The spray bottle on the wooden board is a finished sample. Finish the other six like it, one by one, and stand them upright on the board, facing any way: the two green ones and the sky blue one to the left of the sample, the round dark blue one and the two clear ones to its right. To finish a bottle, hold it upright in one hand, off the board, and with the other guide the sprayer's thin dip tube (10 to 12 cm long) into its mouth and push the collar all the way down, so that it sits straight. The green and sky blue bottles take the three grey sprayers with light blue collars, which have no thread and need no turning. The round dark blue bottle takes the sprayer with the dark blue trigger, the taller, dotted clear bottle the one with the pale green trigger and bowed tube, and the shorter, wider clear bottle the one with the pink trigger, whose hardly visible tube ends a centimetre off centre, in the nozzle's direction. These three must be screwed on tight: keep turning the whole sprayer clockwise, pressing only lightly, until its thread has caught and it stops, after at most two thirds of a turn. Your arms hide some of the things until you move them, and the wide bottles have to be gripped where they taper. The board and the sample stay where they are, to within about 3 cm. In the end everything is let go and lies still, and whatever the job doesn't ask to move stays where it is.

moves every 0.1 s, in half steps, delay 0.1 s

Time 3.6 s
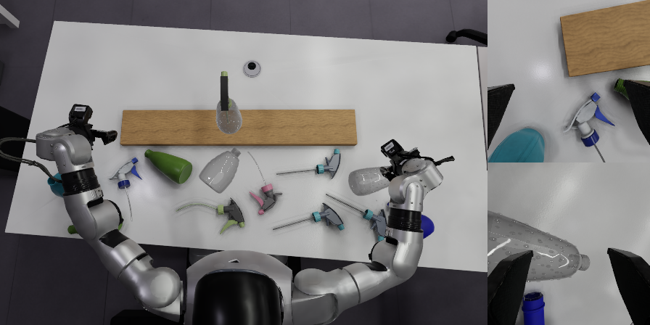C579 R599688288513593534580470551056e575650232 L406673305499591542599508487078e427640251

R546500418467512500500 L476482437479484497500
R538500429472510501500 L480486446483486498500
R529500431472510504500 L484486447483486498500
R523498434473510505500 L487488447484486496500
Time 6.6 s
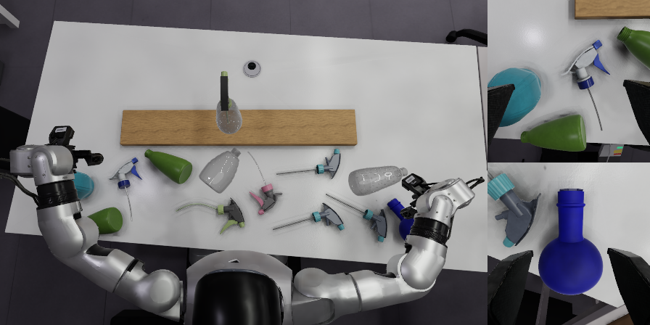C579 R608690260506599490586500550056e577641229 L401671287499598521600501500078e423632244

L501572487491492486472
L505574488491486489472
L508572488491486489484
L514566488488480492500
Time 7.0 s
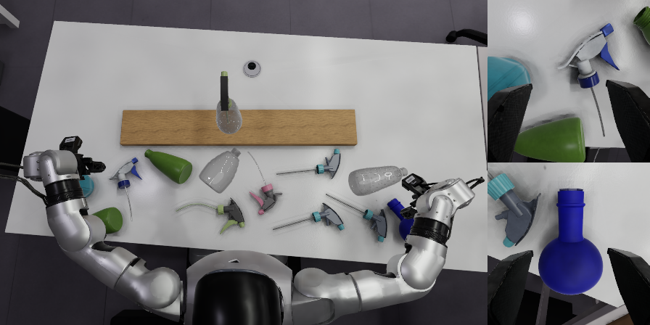C579 R608690260506599490586500550056e577641229 L400685284505599514600494506051e423638245

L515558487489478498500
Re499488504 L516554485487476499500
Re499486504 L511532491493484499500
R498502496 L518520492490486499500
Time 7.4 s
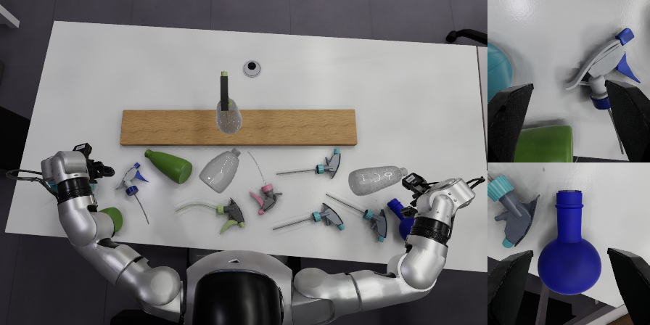C579 R608689260507599491586499550056e577640229 L402694282505599508598493519050e424643247

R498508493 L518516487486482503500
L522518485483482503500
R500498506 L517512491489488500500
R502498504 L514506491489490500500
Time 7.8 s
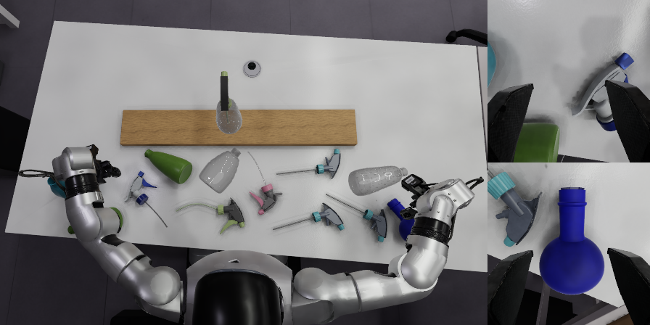C579 R608690259506599489586500550056e577639229 L405697280503600502596496528050e426645249

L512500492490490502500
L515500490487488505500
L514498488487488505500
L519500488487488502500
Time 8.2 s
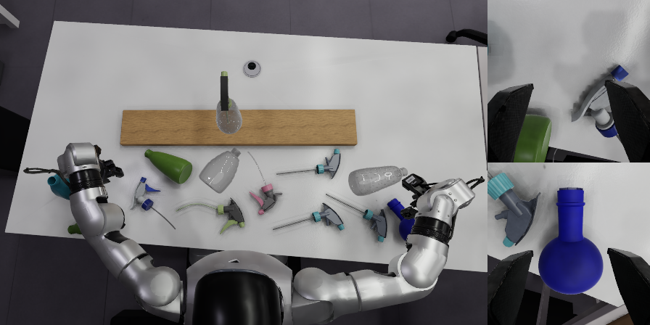C579 R608690259506599489587500550056e577639229 L407697280502600497594499534050e428644252

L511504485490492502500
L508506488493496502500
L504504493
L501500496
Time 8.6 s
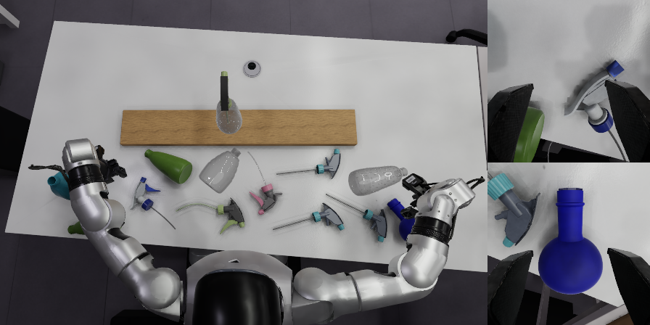C579 R608690260506599490587500550056e577639229 L409697279502600492592501538050e430642253

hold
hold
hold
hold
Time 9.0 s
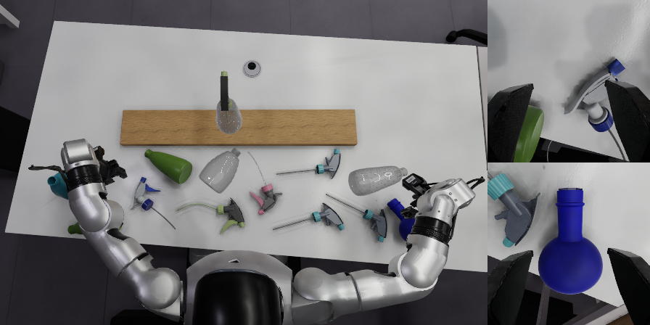C579 R608690260506599490587500550056e577639229 L409697278501600492592502539050e429642253

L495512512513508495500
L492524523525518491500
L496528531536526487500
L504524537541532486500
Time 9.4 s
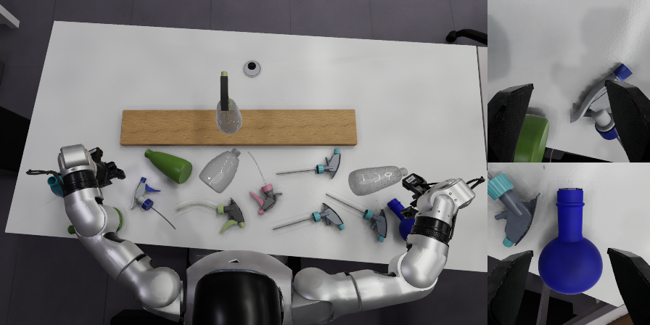C579 R608690260506599490587500550056e577639229 L407700279503600499594497534050e426643250

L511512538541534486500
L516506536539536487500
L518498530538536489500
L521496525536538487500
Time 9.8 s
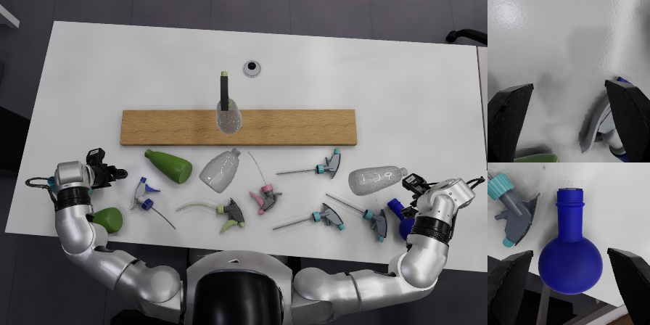C579 R608690260506599490587500550056e577639229 L407703282512598517598486513050e421645242

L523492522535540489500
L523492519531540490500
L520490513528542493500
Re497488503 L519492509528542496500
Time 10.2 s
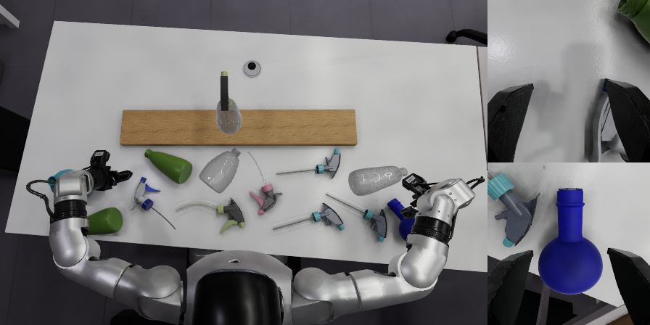C579 R608690260506599490587500550056e577639229 L411704285524592530597479488050e418645235

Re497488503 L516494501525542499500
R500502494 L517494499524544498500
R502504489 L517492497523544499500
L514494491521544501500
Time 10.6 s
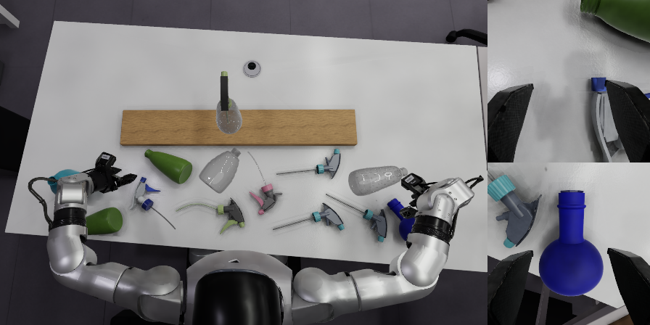C579 R608690260506599489586500551056e576638230 L414704285535587534590480461050e417645232

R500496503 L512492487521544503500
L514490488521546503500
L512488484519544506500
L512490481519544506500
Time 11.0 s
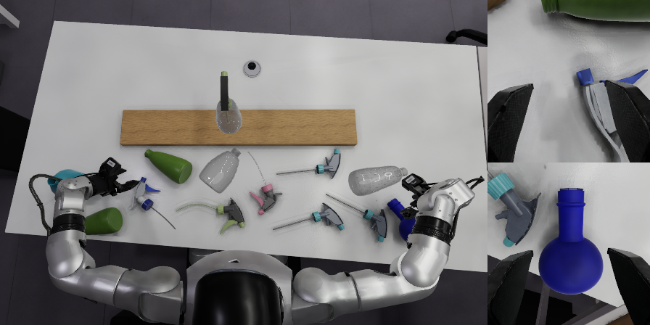C579 R608690260506599489586500550056e576638229 L417703282543584533576486436050e416645230

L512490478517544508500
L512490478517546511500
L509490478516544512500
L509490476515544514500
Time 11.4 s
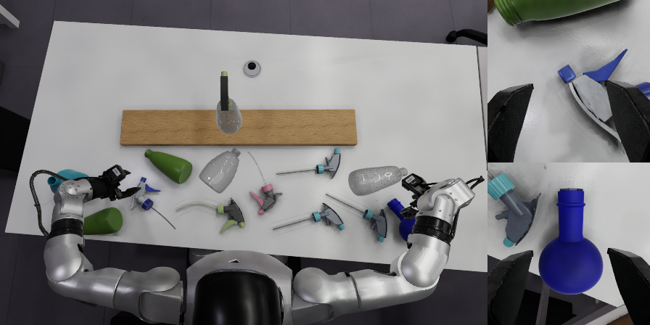C579 R608690260506599490586500550056e576638229 L420702279548583529557496418050e416645228

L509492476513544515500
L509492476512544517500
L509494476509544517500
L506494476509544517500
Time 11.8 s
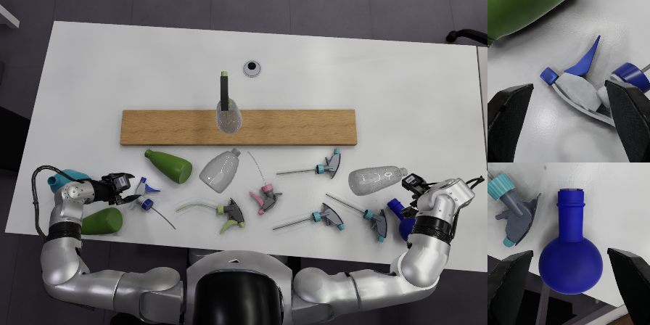C579 R608690260506599490586500550056e576638229 L422701275548585522533506406050e415643226

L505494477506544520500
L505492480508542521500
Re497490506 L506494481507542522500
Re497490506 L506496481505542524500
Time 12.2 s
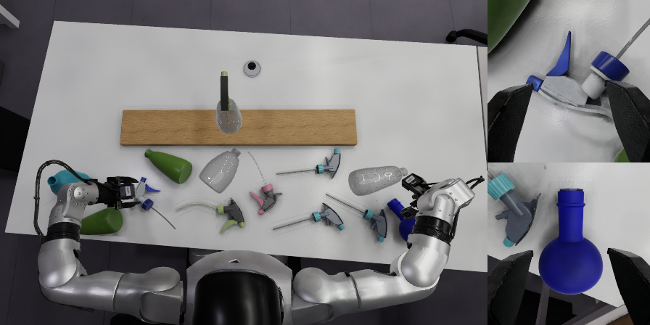C579 R608689260506599490586499550056e576637229 L424700271542590513506511401050e415641226

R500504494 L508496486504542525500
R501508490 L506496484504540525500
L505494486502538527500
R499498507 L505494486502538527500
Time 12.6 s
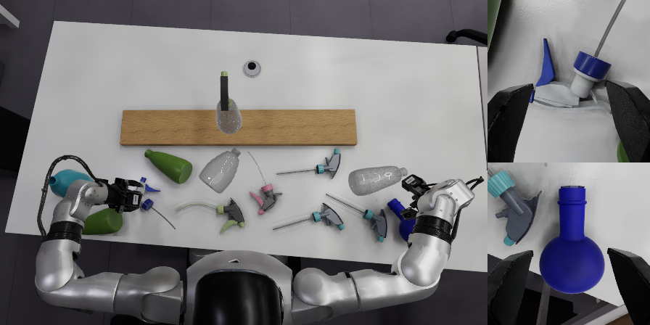C579 R608690259506599489587500550056e576636230 L426700268531595504479511403050e415638225

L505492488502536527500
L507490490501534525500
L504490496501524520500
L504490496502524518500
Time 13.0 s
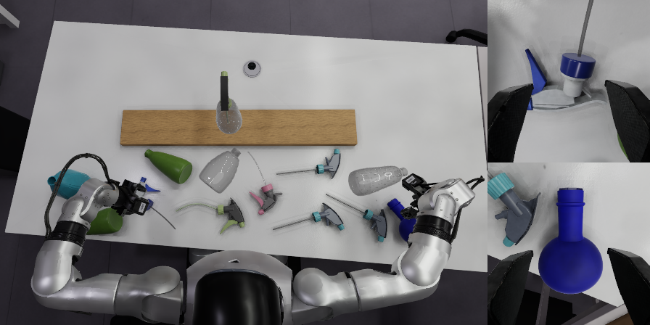C579 R608690260506599490586500550056e576636230 L428699266517598499458507410050e415636225

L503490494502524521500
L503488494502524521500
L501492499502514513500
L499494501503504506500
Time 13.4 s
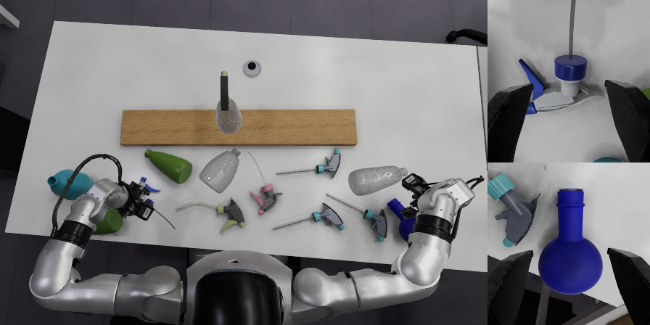C579 R608690260506599490586500550056e576636230 L429698264506600497445501416050e416635225

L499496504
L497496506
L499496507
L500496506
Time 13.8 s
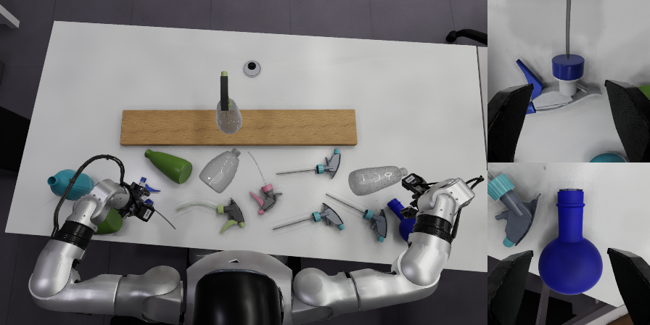C579 R608690260506599490586500550056e576636230 L429698264504600497444500417050e416635224

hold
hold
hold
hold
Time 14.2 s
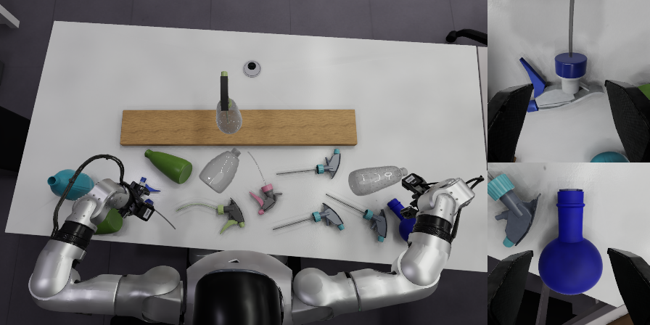C579 R608690260506599490586500550056e576637230 L429697264505600498444501417050e416635224

hold
R503524497 L496524499501500501500
R504548498 L493550499503500506500
R504566496 L493564499503502506500
R506566497 L496562499
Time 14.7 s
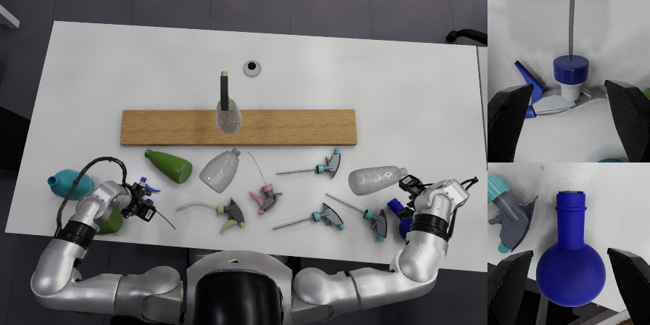C579 R608695260506599489586500551056e576639231 L429702264504600500444502417050e415636225

R507560493 L496550499
R508554494 L496542499
R507542495 L499524499
R507534495 L499512499
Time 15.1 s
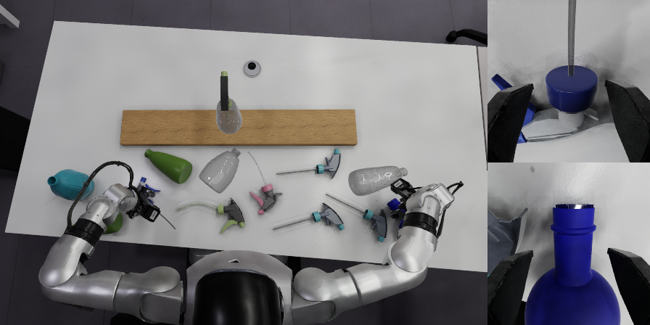C579 R608706259506599489586500551056e576644233 L429710264503600501444502417050e415641226

R507518495501500499460 L500504497499500501460
R504508496500500500460 L501504499497500500460
R503500497500500500460 L503504497497500500463
R503500494500502500471 L503504497497500500467
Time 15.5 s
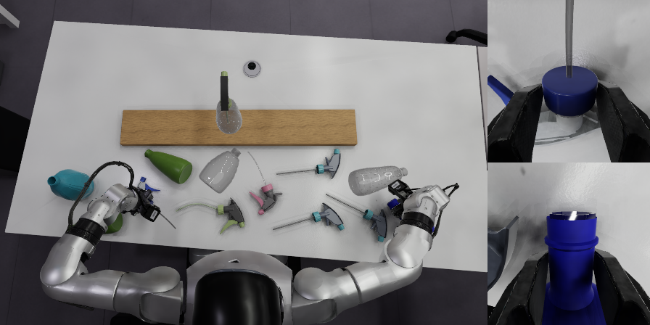C579 R609709259506599490586500551029e575647234 L428711265502600501444502417033e415641227

R501500496500502500471 L503504497499500499467
R501500496500500500471 L501504496499500499467
R496478496 L506480503
R493458496 L507456510
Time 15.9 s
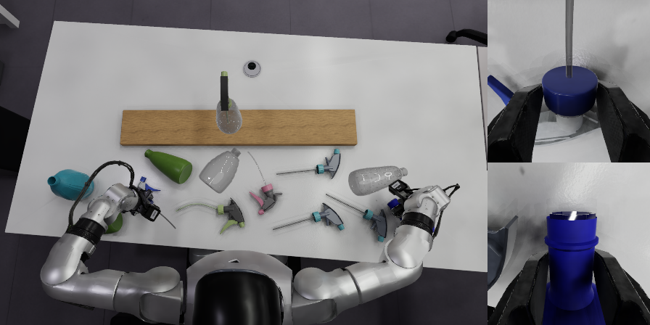C579 R609709259506599491586500551029e575646233 L428710265502600500444501417033e415641227

R474450498498500511490 L515438531510508501490
R459458500498500523490 L523436551523516499490
R460470501498500523490 L522448550524518501490
R455472502499500524490 L523452554526518502490
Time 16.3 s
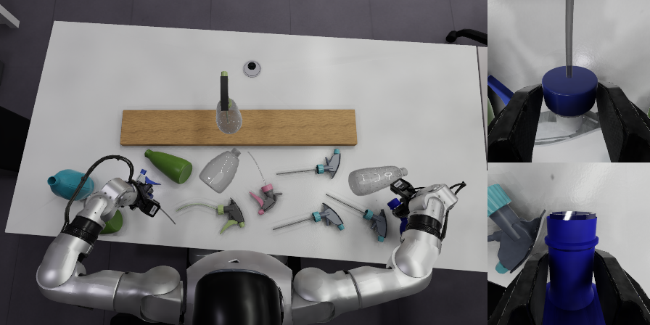C579 R605702258499599490586506551029e576641231 L431702270502600506440506420033e416639227

R445472503501500528490 L526450560530520503490
R448472503500500527490 L526454557527520503490
R438474508500498530490 L535456557528522502490
R428472510501496534490 L543456562531524502490
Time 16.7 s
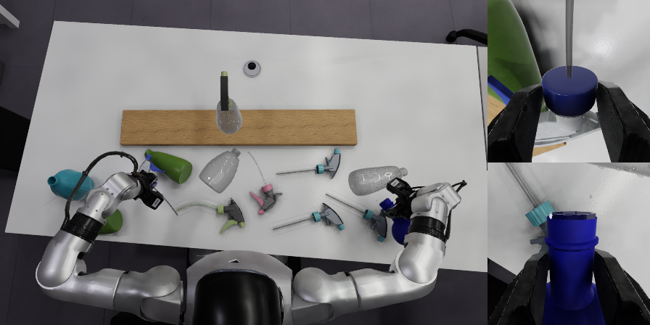C579 R597697258484598489583520551029e576639230 L435695278503598520431517429033e416638229

R441476508502498527490 L536464550527520500490
R438480516505498527490 L537466545527520500490
R430482525510498528490 L538464544530522500490
R432482527508498527490 L540466542528522499490
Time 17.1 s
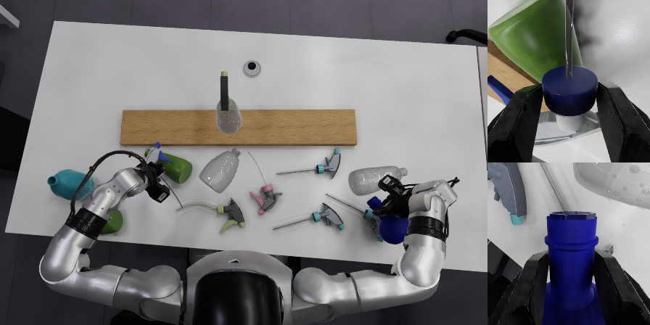C579 R586694260468594489578533553029e576637229 L442691285506594533423526441033e416639231

R429482530511496526490 L538464538528520499490
R426484535514496526490 L541462538528522499490
R426486535514496526490 L541462535528522499490
R425486540515498528490 L542460534531522499490
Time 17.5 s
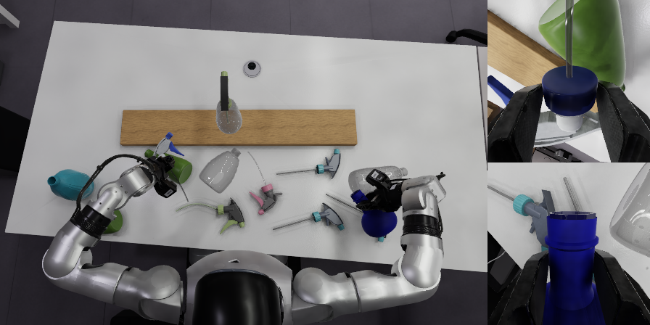C579 R575692264454589493572541556029e576637229 L449686290512588545417534456033e417640233

R422484543518496528490 L544458532531522499490e502512507
R429484541516496523490 L541460530530520497490e502512507
R431484542519496523490 L541456527532522497490
R428482548522496526490 L541450527534524499490
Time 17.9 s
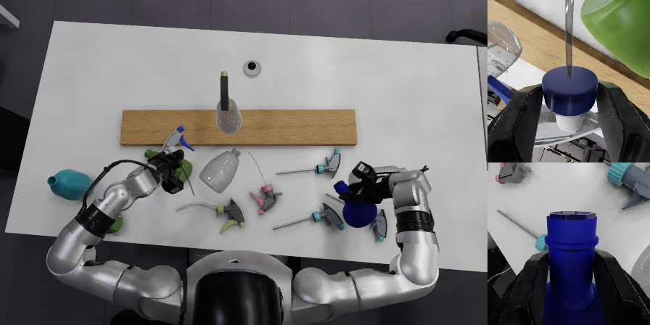C579 R563691270443582500565546560029e576638230 L456682294520581556413541472033e417642234

R441482540521496522490 L536458520528522499490
R439480545525496523490 L539454520530524497490
R437478550529496524490 L545446520535526497490
R449480540523496522490 L535454516528520499490
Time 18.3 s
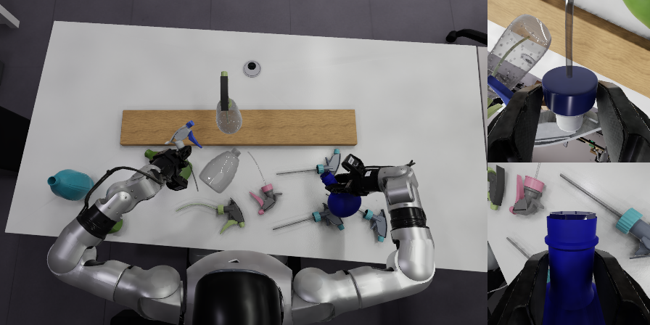C579 R554690277433574508559546566029e576640232 L462676297529571564411545490033e417642234

R451476539525496520490 L536452511530522497490
R446476543529498522490 L540448513534526496490
R435472549536498526490 L550442511539530496490
R434466548539498528490 L548444509541530497490
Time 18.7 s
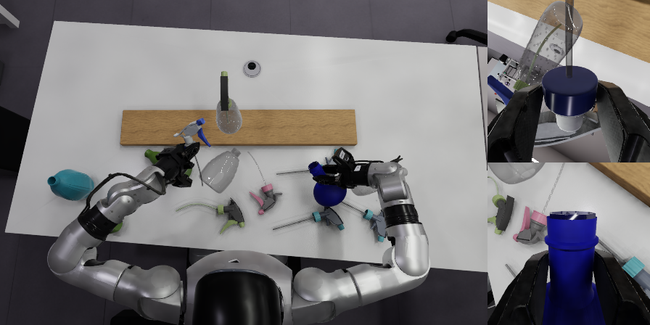C579 R546688283425564517553543573029e576643233 L468670298540559570412547510033e417642235

R435460543539498528490 L551448504542532496490
R435456541542500528490 L550450502542532496490
R438452538542502528490 L550452500542532496490
R439450533542502528490 L549454497542532496490
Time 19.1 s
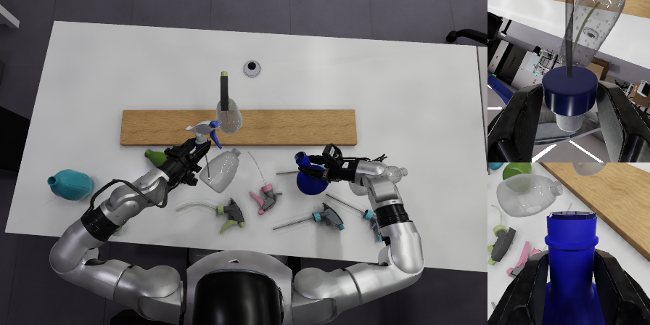C579 R536686289417548528548535581029e575647233 L476664298555543572418544536033e418643235

R439446531542502528490 L548456493541532497490
R443444526541504527490 L546456488541532497490
R446440523539506528490e497514503 L546456486542532496490
R446438520539506528490 L543458483542534496490
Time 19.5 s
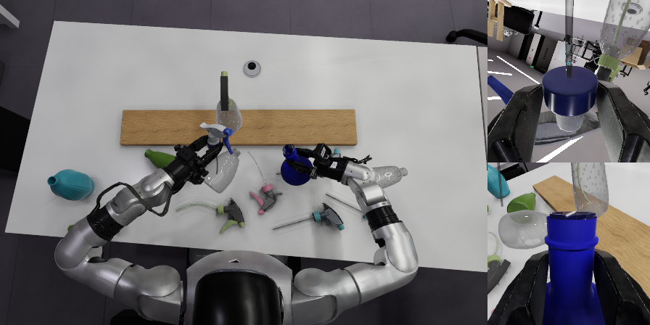C579 R527680293413529539546524585029e575651233 L484659296569526568428536559033e418646236

R447440513538506530490 L543458480542534496490
R448440509538506530490 L540460480541532497490
R465452506528504520490 L525472488528520499490
R469450504528504517490 L522476488525518499490
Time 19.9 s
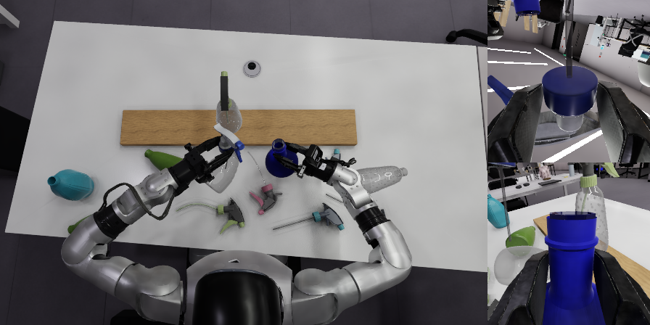C579 R520674296412507547548516587029e574654233 L491654292582511557442523578033e419649237

R472454501526504516490 L522476485525518499490
R467454500525504517490 L523474484527520498490
R479462499519502512490 L515478490518512498490
R482464499517502511490 L512480492515510498490
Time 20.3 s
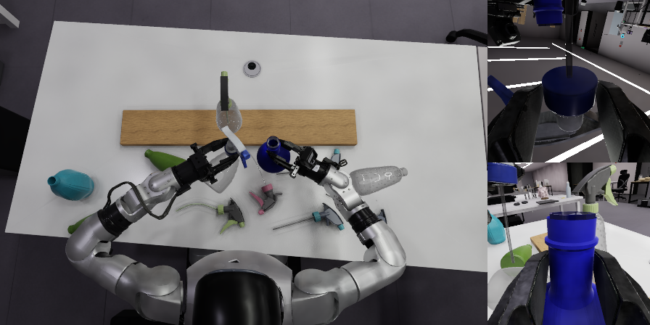C579 R516669296414495551550510586029e573658233 L494652290587504549451513586033e420651238

R483466498515502511490 L512482492515510498490
R481466496516500512490 L514480491517510497490
R483466495515500511490 L511480491515510498490
R483466495515500511490 L511482491515510498490
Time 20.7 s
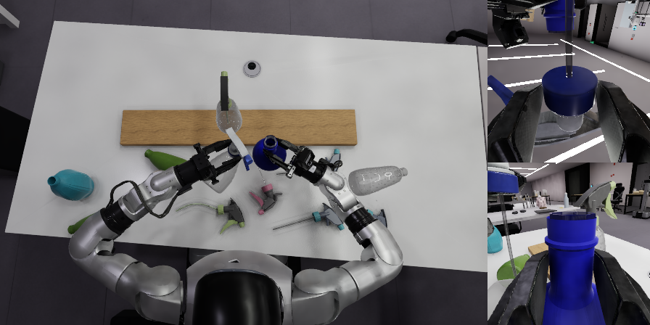C579 R514667297415488552551507585029e572659234 L496651289590500544456508590033e421652239

R484466496515502511490 L511482491515510498490
R484470496513500509490 L511482491515508498490
R490476496510500507490 L507484495510504498490
R493480496507498504490 L504486498507502498490e499488504
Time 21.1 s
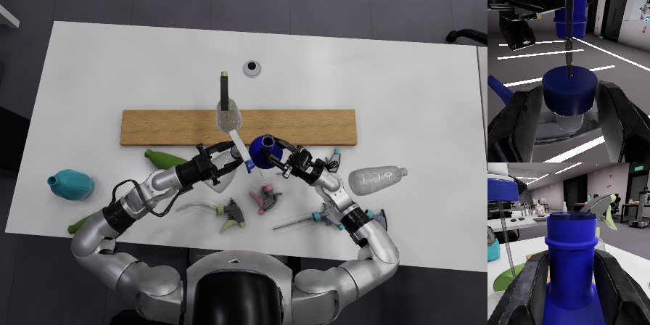C579 R512664297417482553553505585029e571661234 L497650287592497539461503592033e421653240

R493482496507498504490 L503486500e499488504
R493482496507498504490 L500488500
R493482496506498503490 L500490500
R496486496 L500488500
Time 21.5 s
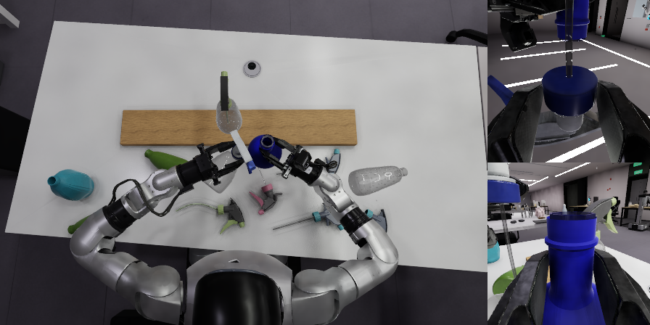C579 R512664296417481552553504585029e571661234 L498650287592497539461501592033e421652240

R497490497 L500492500
R500496500 L500494500
L501496499
hold
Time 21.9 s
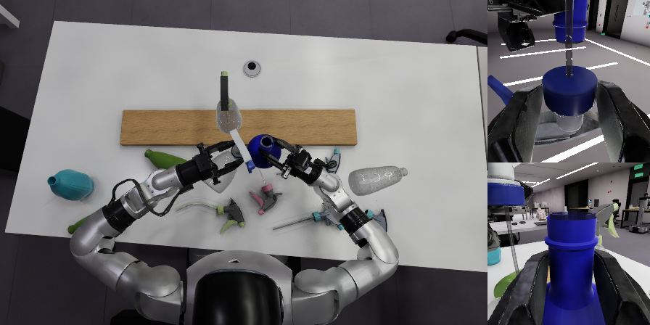C579 R511662296417480552552504585029e571661234 L498649287592496539461501592033e421652240

hold
hold
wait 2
L506472503
R500498500 L512442505
